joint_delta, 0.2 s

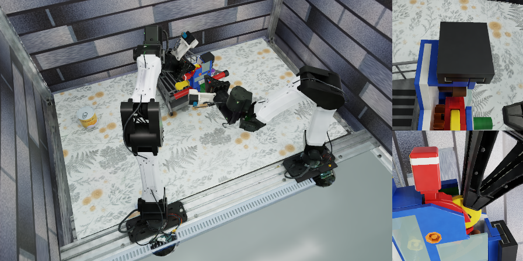R joints 58 98 44 65 52 -91, 340 -21 243, 99 9 10, -9 -14 99, 0. L joints -22 107 106 -50 45 40, 386 20 269, 14 -82 -56, -98 -18 2, 5. Camera -344 303 955, 55 -22 -81, -38 -92 0

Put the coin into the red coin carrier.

L500495499497499499495
